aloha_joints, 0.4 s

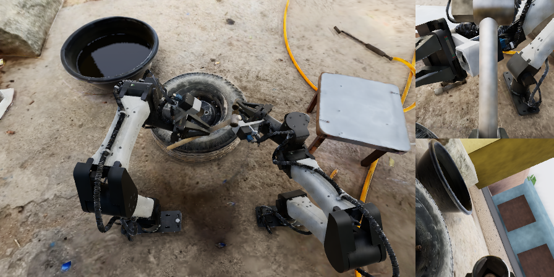R joints 11 52 21 36 -38 -64, 279 -73 279, 66 75 7, 25 -31 92, 22. L joints -10 79 74 -89 75 92, 181 32 306, -19 -95 -26, -98 19 3, 13. Camera -181 39 879, 50 -2 -86, -5 -100 -1
[-0.179, 1.384, 1.297, -1.546, 1.302, 1.608, 0.14, 0.186, 0.907, 0.365, 0.632, -0.661, -1.114, 0.23]

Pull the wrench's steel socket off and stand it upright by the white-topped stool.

[-0.187, 1.381, 1.294, -1.542, 1.304, 1.607, 0.00, 0.181, 0.910, 0.360, 0.637, -0.661, -1.111, 0.00]
